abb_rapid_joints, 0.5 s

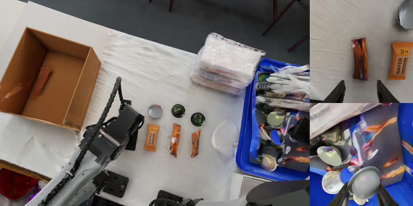R joints -37 119 101 -64 -1 -24, 349 -417 106, 13 -8 -99, -23 -97 4, 43. L joints -17 59 35 -56 -4 -27, 167 115 72, 17 2 -99, 18 -98 1, 50. Camera 150 3 775, 21 7 -97, 33 -95 0
T_ROB_R: MoveAbsJ [-37.3,118.9,101.4,-63.7,-1.1,-24.1], vmax, fine, tool0;
T_ROB_R: g_MoveTo 42.6;
T_ROB_L: MoveAbsJ [-17.5,59.5,34.8,-56.3,-4.2,-27.2], vmax, fine, tool0;
T_ROB_L: g_MoveTo 50.0;

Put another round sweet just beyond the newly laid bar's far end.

T_ROB_R: MoveAbsJ [-37.3,118.1,101.4,-63.7,-1.1,-24.2], vmax, fine, tool0;
T_ROB_R: g_MoveTo 38.2;
T_ROB_L: MoveAbsJ [-17.5,59.4,34.4,-56.3,-4.1,-27.3], vmax, fine, tool0;
T_ROB_L: g_MoveTo 50.3;
